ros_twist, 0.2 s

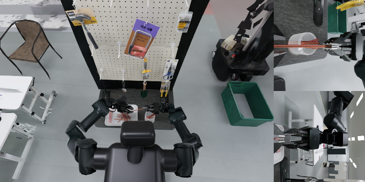R 460 -50 228, 2 100 -9, 100 -2 1, 3. L 463 58 183, -2 -79 -61, -100 2 0, 23. Camera -160 -28 1394, 56 3 -83, 3 -100 -2

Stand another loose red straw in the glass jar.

right_twist: {linear: {x: 0.000, y: -0.038, z: -0.005}, angular: {x: -0.20, y: 0.00, z: 0.00}}
right_gripper: {position: 0.000}
left_twist: {linear: {x: -0.004, y: 0.008, z: 0.010}, angular: {x: 0.00, y: 0.00, z: 0.00}}
left_gripper: {position: 0.024}
